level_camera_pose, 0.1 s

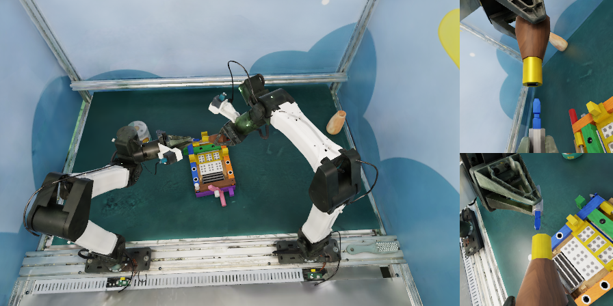R -28 697 491, -72 69 -4, 38 44 81, 34. L -136 732 511, 93 7 36, 14 83 -54, 11. Camera 946, 0 84 54, 100 0 0
R493674373428569496538544581034 L466683378593507536514583446011

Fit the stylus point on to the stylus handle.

R493674371428569494538546580023 L467683377593508535514582445000
